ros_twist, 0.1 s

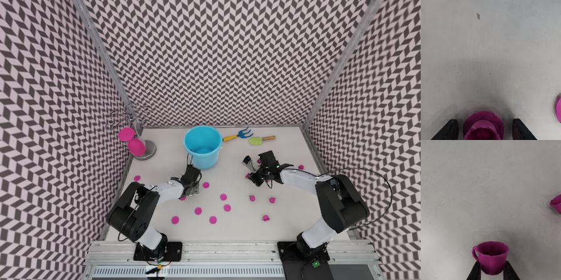R 334 -132 51, 35 38 -86, 73 -69 -1, 22. L 293 189 14, 44 0 -90, 0 -100 0, 49. Camera -102 65 887, 64 2 -77, 0 -100 -2

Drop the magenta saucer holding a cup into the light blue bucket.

right_twist: {linear: {x: 0.000, y: 0.000, z: 0.000}, angular: {x: 0.00, y: 0.00, z: 0.00}}
right_gripper: {position: 0.015}
left_twist: {linear: {x: 0.000, y: 0.000, z: 0.000}, angular: {x: 0.00, y: 0.00, z: 0.00}}
left_gripper: {position: 0.041}
